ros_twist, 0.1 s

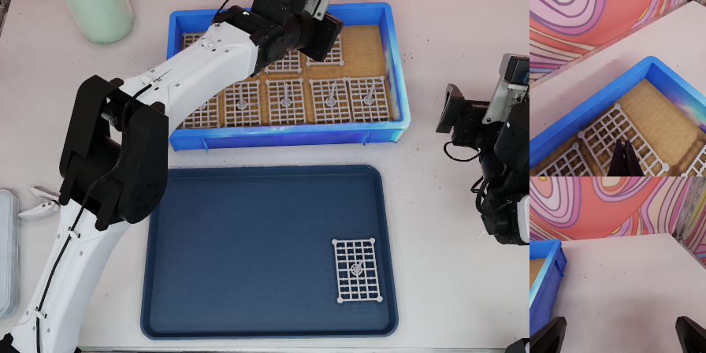R 418 -313 103, 95 -11 -30, -12 -99 -3, 96. L 562 -75 94, 61 -50 -62, -62 -78 1, 3. Camera -2 1 725, 41 3 -91, 1 -100 -3

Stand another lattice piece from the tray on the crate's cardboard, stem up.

right_twist: {linear: {x: 0.000, y: 0.000, z: 0.000}, angular: {x: 0.00, y: 0.00, z: 0.00}}
right_gripper: {position: 0.096}
left_twist: {linear: {x: 0.002, y: -0.004, z: 0.002}, angular: {x: 0.00, y: 0.00, z: 0.00}}
left_gripper: {position: 0.000}
